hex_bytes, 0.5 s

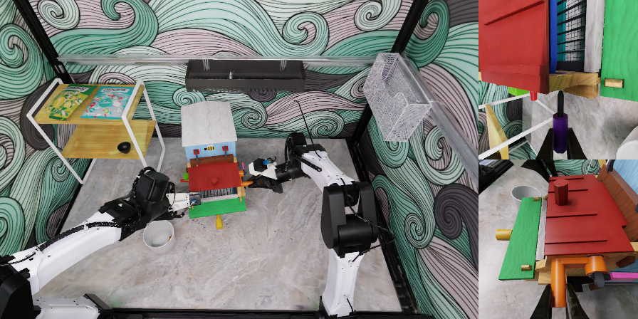R 36 717 507, -88 47 -1, -12 -20 97, 13. L -209 723 464, 17 69 71, 9 70 -71, 13. Camera 885, 0 76 65, 100 0 0

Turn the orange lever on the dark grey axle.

800800800800800800FFF82E7FC80B800800800FFF
